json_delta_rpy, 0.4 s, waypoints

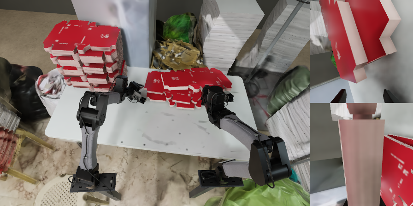R 408 -273 205, 93 -14 -34, -34 0 -94, 20. L 543 88 39, 56 -64 -53, -36 39 -85, 51. Camera -155 31 907, 56 -3 -83, -3 -100 1

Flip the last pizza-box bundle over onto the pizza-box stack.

{"right": {"position": {"x": 4.8, "y": 0.6, "z": 18.1}, "rotation": {"roll": 1.1, "pitch": -4.6, "yaw": 0.0}, "grip": 0.00}, "left": {"position": {"x": 1.5, "y": -1.4, "z": 2.7}, "rotation": {"roll": -0.4, "pitch": -0.9, "yaw": -0.4}, "grip": 0.55}}
